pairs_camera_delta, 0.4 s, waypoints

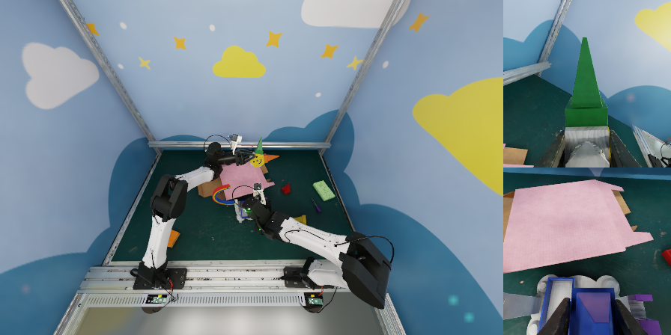R 23 157 737, -11 -25 96, 99 -10 9, 38. L 5 -65 783, 99 -15 5, 10 33 -94, 38. Camera 800, 2 -63 -78

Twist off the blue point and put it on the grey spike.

R: position x=-1 y=+3 z=+7 rotation rx=-0.6 ry=-0.4 rz=+0.7 grip=-7 | L: position x=-16 y=+25 z=+13 rotation rx=+16.9 ry=+1.2 rz=+0.4 grip=-38
